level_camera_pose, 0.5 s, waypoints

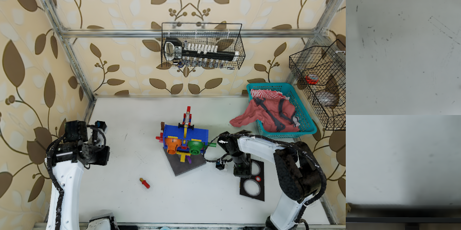R 314 861 358, 42 90 -12, 27 0 96, 30. L -274 680 364, 7 89 46, 99 0 -15, 27. Camera 893, -1 78 63, 100 2 0
R579715339542590488527500596030 L432670341507589546599500485027

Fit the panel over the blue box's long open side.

R579715340542590489526500597000 L432670341507588546599500485028
